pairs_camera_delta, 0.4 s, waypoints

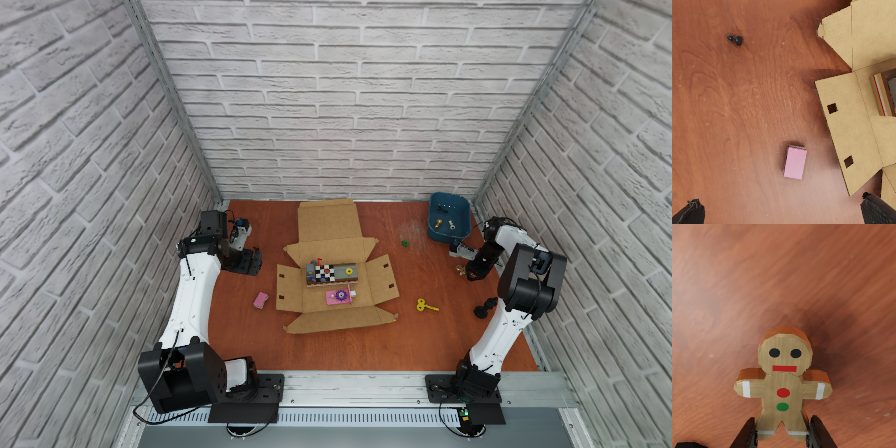R 488 183 970, -2 66 75, 69 -53 49, 31. L -270 116 804, 6 26 96, 98 14 -10, 85. Camera 901, 1 -63 -78

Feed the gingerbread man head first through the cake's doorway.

R: position x=-3 y=-1 z=+1 rotation rx=+2.2 ry=+3.2 rz=+1.9 grip=-5 | L: position x=+0 y=+0 z=+0 rotation rx=+0.0 ry=+0.0 rz=+0.0 grip=-1
